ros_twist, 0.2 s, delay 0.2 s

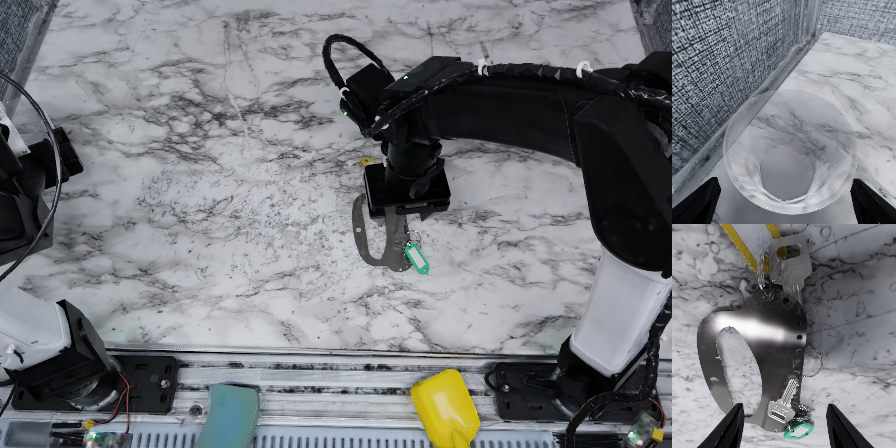R 236 -90 41, -2 -2 -100, 14 -99 1, 58. L 326 463 65, 81 39 -44, 44 -90 1, 94. Camera -136 -7 707, 47 1 -88, 2 -100 -1

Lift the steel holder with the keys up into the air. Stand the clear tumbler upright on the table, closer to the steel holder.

right_twist: {linear: {x: -0.005, y: -0.003, z: -0.032}, angular: {x: 0.00, y: 0.00, z: 0.00}}
right_gripper: {position: 0.058}
left_twist: {linear: {x: 0.037, y: 0.018, z: -0.017}, angular: {x: -0.02, y: -0.02, z: 0.00}}
left_gripper: {position: 0.094}
